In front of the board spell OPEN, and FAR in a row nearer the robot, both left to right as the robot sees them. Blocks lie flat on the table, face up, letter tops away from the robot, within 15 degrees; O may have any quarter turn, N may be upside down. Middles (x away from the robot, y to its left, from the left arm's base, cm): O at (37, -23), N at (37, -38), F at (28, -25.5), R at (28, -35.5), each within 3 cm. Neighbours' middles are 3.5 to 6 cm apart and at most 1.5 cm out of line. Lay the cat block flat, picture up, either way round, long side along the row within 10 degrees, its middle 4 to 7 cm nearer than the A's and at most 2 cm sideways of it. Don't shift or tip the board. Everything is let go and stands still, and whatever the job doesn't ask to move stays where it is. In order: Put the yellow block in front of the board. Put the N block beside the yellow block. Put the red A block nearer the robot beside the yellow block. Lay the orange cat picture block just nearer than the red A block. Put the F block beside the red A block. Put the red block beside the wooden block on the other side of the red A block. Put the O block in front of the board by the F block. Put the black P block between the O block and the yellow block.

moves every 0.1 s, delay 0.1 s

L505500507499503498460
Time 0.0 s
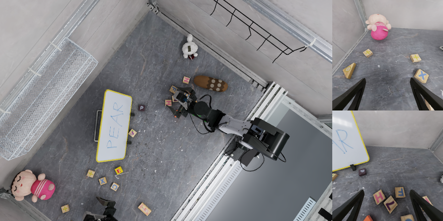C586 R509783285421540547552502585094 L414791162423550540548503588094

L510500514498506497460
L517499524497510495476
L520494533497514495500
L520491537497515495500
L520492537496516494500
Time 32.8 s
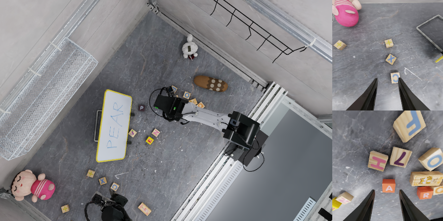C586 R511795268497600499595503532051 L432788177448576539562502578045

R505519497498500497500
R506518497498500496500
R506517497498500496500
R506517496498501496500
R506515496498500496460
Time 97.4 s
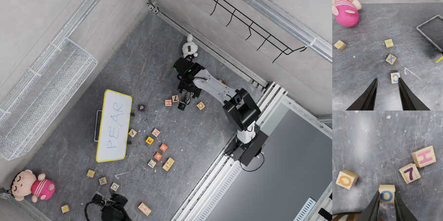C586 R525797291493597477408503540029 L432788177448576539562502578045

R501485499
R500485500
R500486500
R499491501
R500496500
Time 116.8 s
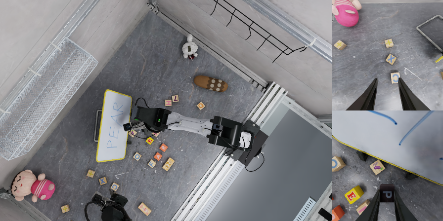C586 R471792254456588484470502595028 L432788177448576539562502578045

R508491461500475500500
R507490462499475500500
R505490462499474500500
R503491462499474501500
R504496461499474500500
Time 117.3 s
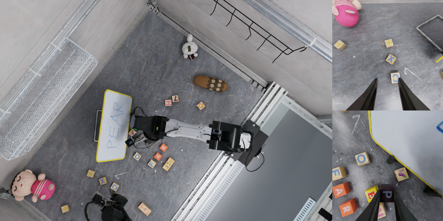C586 R472791241462588473444501583029 L432788177448576539562502578045

R507507463499475498500
R509513467499478496500
R509514474499482496500
R508514483499488497500
R505512490499492497500
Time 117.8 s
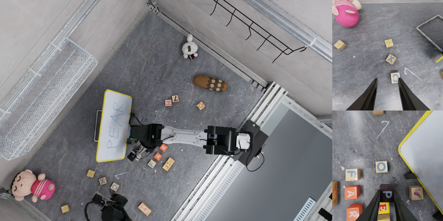C586 R472793230469588464425501566029 L432788177448576539562502578045

R504512493499495498500
R504513494498496498500
R503511494498497498500
R504513494498497498500
R506516495498498497500
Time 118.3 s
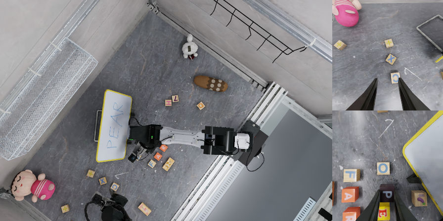C586 R472795229470588463422500563028 L432788177448576539562502578045

R507517495499498497500
R507514495499498496500
R507511495499498496500
R506509495499498497500
R506508495499498497500
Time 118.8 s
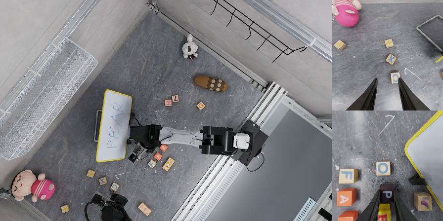C586 R472797229470588463422500563029 L432788177448576539562502578045

R506507495499498497500
R507508495499498497500
R507507495499498497500
R506506496499498497500
R504504498
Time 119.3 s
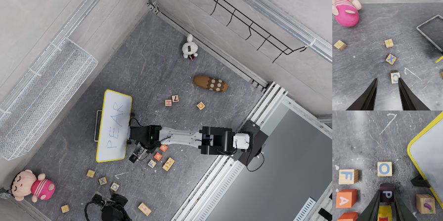C586 R472799228471588462421501562029 L432788177448576539562502578045

R503501499
R502500500
hold
hold
hold
R500499501500501500517
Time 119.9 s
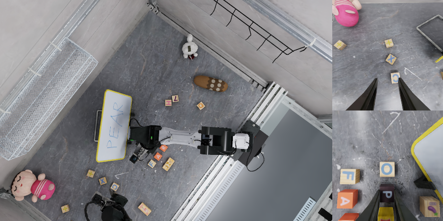C586 R473799228473588461421502561029 L432788177448576539562502578045

R499499501500501500517
R499499501500501500510
R498499501
R497498501
R497498501
R495490501500500503500
R494482501500500505500
R492472501500500508500
R490461500501500511500
R492454503501500511500
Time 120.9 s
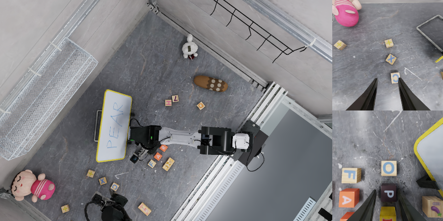C586 R474799228473588461421503561045 L432788177448576539562502578045

R495449506501500511500
R506457516500500507500
R515466525500500504500
R522475534
R528482535500499501500
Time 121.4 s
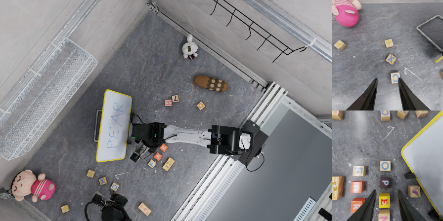C586 R475788234467586462422498562045 L432788177448576539562502578045

R533488531500498499500
R533490529500497499500
R533490529500497499500
R533489529500497500500
R533489529500496500500
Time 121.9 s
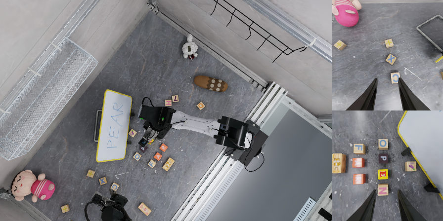C586 R484787247470587462423501563045 L432788177448576539562502578045

R533489528500496500500
R525490517500496501500
R524490514500496500500
R522490511499496501500
R522490513499497501500
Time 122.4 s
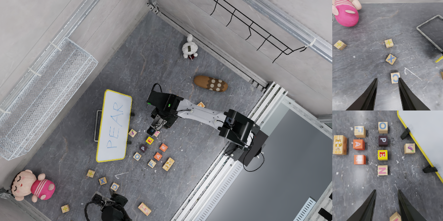C586 R493787257472588462422502562045 L432788177448576539562502578045

R519489511
R517490508
R516490504500497501500
R515490505
R515490505
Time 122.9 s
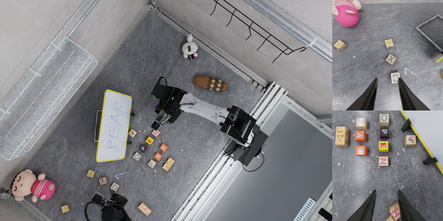C586 R497787263472588461421502562045 L432788177448576539562502578045

R513490503500499500500
R512490503
R512490503
R512490505
R510490503
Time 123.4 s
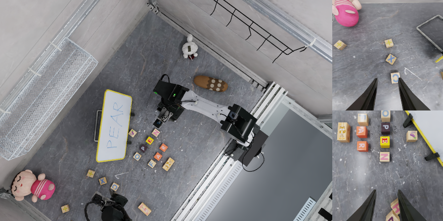C586 R499787265473588461421503561045 L432788177448576539562502578045

R508489501
R507490498
R507489498
R506489498
R506490498
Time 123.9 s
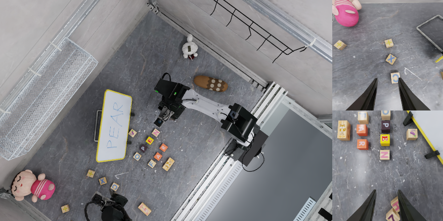C586 R500786266474588461421503561045 L432788177448576539562502578045

R506491499
R505496499
R503500499
R502502498
hold
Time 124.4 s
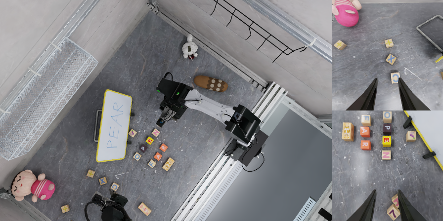C586 R502784266473588461421502561045 L432788177448576539562502578045

hold
hold
hold
hold
hold
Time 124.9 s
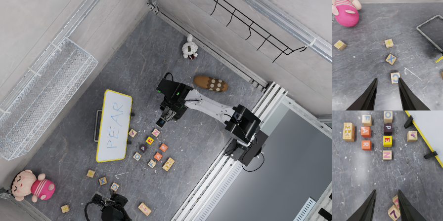C586 R502784265473588461421503561045 L432788177448576539562502578045

hold
hold
hold
hold
hold
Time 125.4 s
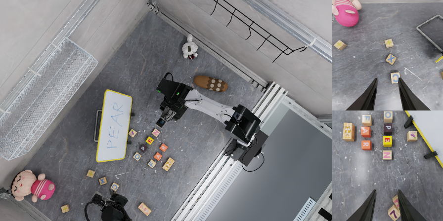C586 R502784265473588461421503561045 L432788177448576539562502578045

hold
hold
hold
hold
hold
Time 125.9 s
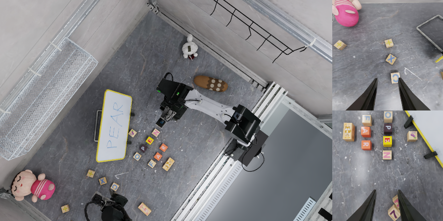C586 R502784265473588461421503561045 L432788177448576539562502578045

done
